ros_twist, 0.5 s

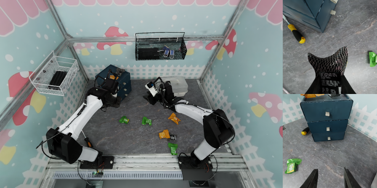R 392 -7 194, 54 71 -44, 79 -61 -1, 44. L 313 202 205, 42 -5 -91, -14 -99 -1, 30. Camera -136 30 859, 63 0 -78, 0 -100 0

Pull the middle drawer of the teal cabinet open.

right_twist: {linear: {x: 0.061, y: 0.087, z: -0.060}, angular: {x: 0.04, y: -0.03, z: 0.07}}
right_gripper: {position: 0.044}
left_twist: {linear: {x: 0.001, y: 0.000, z: 0.000}, angular: {x: -0.01, y: 0.01, z: 0.01}}
left_gripper: {position: 0.000}
